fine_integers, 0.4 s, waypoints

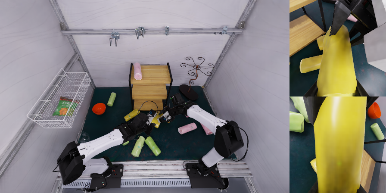R 303 -49 160, 10 69 -72, 72 45 53, 39. L 242 12 186, 55 -59 -60, -72 -69 3, 40. Camera -133 60 892, 65 0 -76, -1 -100 -1
30343,-4949,15959,-11214,-24893,-10695,3866,24228,1192,18640,23221,-9654,11489,3986

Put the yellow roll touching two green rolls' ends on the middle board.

30359,-4940,15901,-11261,-24917,-10631,0,24926,642,19745,22957,-9537,11895,0
